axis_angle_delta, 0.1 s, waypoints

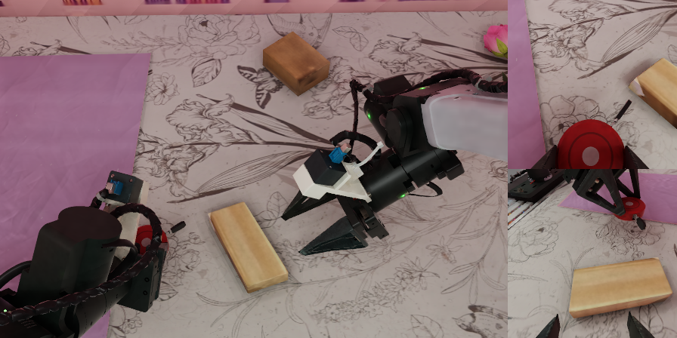R 301 -25 69, -37 84 -41, 92 38 -6, 52. L 284 167 62, 70 -22 -68, -29 -96 1, 50. Camera -3 -1 703, 53 5 -85, 2 -100 -4

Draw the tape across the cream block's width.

right position: 0.2 1.8 0.9; rotation: -0.15 -0.24 -0.96 19.3; gripper: 5.2
left position: 1.9 6.4 -0.1; rotation: 0.17 -0.01 -0.98 4.6; gripper: 0.9
